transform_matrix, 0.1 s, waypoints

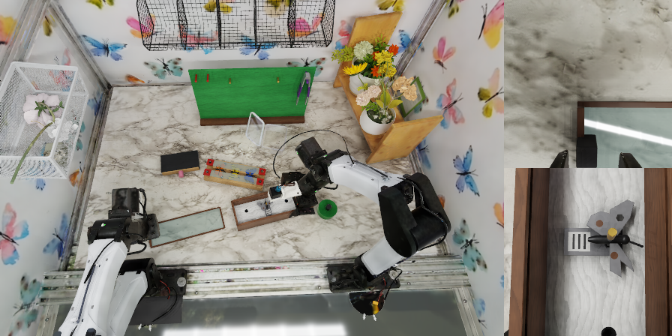R 226 -102 40, -12 47 -88, 97 24 -1, 94. L 149 321 49, 29 5 -96, 24 -97 2, 34. Camera -91 16 901, 45 -1 -89, -3 -100 0
right matrix: -0.205 0.971 -0.124 0.226 0.852 0.239 0.465 -0.102 0.482 -0.010 -0.876 0.040; gripper: 0.094
left matrix: 0.928 0.238 0.286 0.149 0.233 -0.971 0.051 0.321 0.290 0.019 -0.957 0.049; gripper: 0.034

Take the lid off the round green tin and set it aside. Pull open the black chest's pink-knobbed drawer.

right matrix: -0.088 0.995 -0.057 0.226 0.874 0.104 0.476 -0.113 0.479 -0.008 -0.878 0.108
left matrix: 0.939 0.240 0.245 0.180 0.233 -0.971 0.058 0.307 0.251 0.002 -0.968 0.086; gripper: 0.036
